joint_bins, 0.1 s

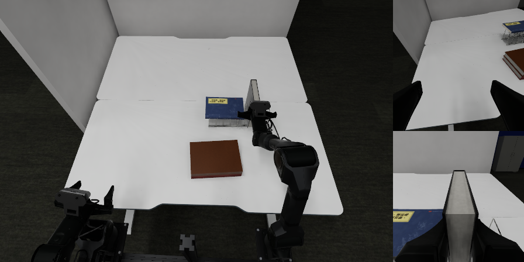R joints 8 116 -59 14 -39 -10, 545 -265 177, 97 -1 -24, -1 -100 0, 27. L joints -2 -4 -28 1 62 6, 107 302 273, 90 -2 -43, -8 -99 -13, 100. Camera -119 -43 964, 55 4 -84, 4 -100 -2

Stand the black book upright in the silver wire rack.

129 120 130 133 133 123 1 126 133 129 130 119 119 255
